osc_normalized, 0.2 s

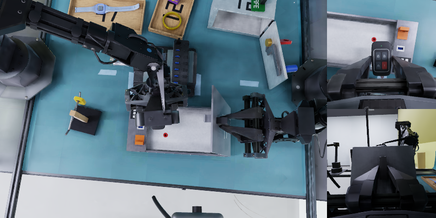R -153 -128 212, -3 94 34, 100 3 -1, 14. L -130 34 98, -41 -6 -91, -15 99 1, 40. Camera -250 14 790, 20 1 -98, 8 -100 1

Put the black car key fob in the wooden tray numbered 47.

[0.000, 0.000, 0.000, 0.000, 0.000, 0.000, 0.77, 0.139, 0.063, 0.024, -0.003, 0.008, 0.138, 0.19]
